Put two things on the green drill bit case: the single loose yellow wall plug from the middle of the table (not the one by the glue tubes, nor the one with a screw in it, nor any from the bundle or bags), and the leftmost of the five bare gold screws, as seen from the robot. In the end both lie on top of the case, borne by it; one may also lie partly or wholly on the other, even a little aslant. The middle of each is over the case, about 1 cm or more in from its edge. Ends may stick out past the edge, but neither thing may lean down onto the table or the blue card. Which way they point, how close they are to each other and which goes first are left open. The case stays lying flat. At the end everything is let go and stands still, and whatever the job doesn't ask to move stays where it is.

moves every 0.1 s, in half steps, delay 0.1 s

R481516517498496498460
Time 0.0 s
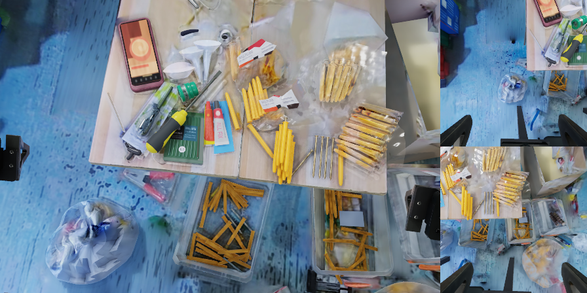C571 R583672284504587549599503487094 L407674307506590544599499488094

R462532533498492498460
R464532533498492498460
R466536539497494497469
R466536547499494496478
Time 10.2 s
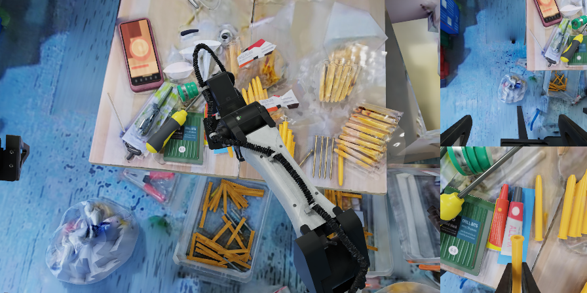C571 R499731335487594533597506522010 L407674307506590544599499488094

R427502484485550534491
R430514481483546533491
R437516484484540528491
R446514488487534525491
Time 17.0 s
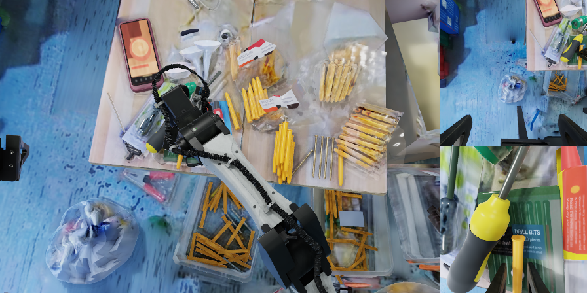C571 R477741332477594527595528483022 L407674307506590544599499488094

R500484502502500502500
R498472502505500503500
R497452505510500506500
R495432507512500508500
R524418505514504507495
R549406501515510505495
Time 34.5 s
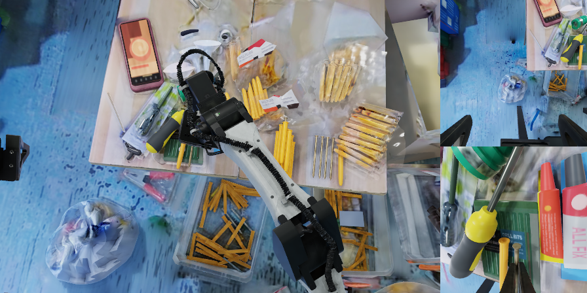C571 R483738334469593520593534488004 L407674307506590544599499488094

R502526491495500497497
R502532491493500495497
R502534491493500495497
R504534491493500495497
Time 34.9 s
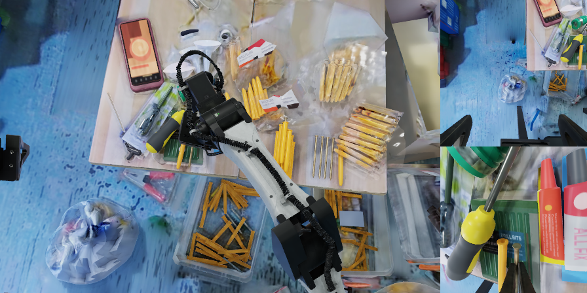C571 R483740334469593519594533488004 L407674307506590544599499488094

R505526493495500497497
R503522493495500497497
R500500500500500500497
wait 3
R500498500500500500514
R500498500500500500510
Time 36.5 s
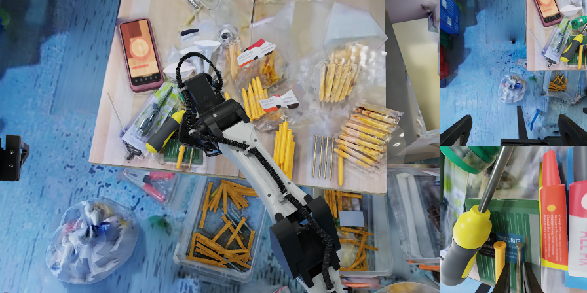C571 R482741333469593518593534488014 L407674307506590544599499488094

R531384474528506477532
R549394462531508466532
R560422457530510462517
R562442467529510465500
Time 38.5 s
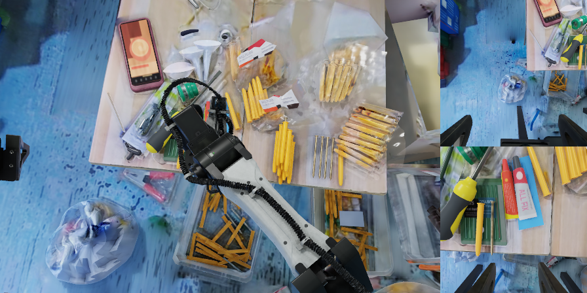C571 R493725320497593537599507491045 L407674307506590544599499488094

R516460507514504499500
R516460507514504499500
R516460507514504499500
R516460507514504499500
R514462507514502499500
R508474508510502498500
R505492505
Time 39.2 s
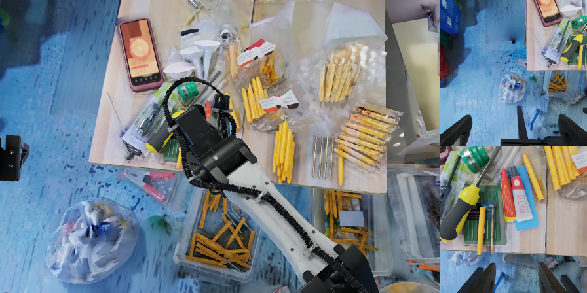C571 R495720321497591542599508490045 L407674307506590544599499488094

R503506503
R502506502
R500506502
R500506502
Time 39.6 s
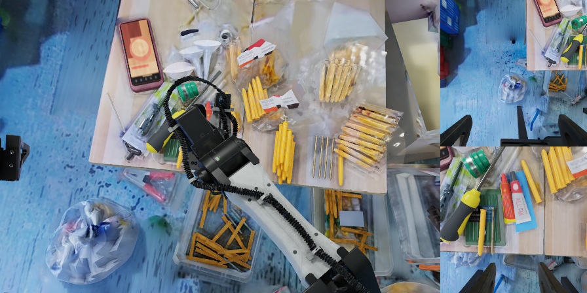C571 R495719321498590543599508490045 L407674307506590544599499488094

R500506502
R500506502
R500506502
R500506502
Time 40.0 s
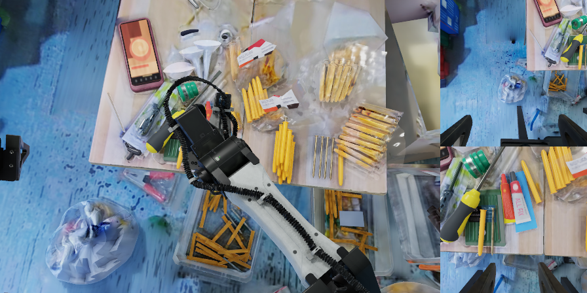C571 R495719321498590543599507490045 L407674307506590544599499488094

R500508502
R500506500
R500506500
R500506500
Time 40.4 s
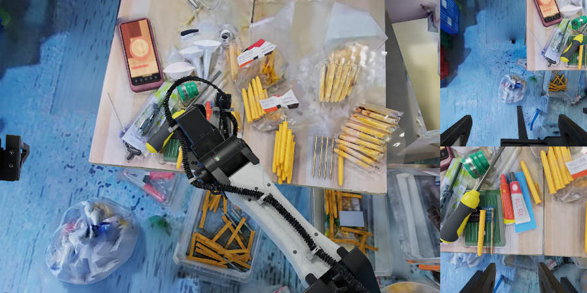C571 R495719321498590544599507490045 L407674307506590544599499488094

R498506500
R498506500
R498506500
R498506500
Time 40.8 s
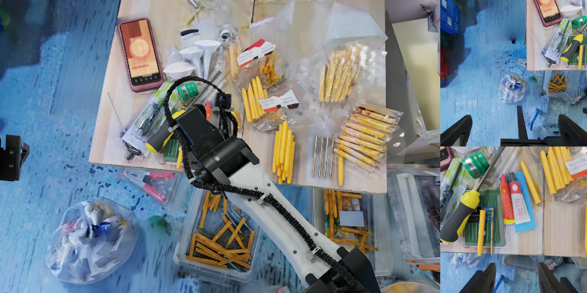C571 R496719321498590544599507490045 L407674307506590544599499488094

R498506500
R498506500
R498506500
R498506500
R500506500
done
